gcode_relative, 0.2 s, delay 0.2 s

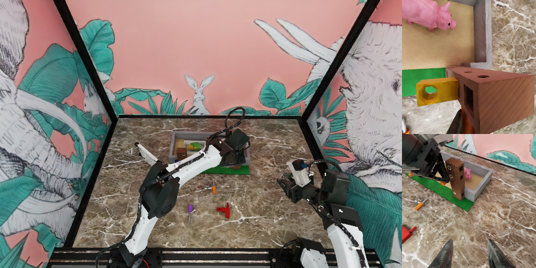R 245 -257 192, 73 45 -51, 52 -85 0, 42. L 366 -99 129, 38 -38 -85, -4 -92 39, 15. Camera -106 61 884, 64 0 -77, 1 -100 1

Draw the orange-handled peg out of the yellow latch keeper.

T1 G91 G1 X0.0 Y0.0 Z0.0 A0.0 B0.0 C0.0 S42.5
T2 G91 G1 X-4.0 Y-1.1 Z-0.4 A-0.4 B-1.1 C2.3 S0.0
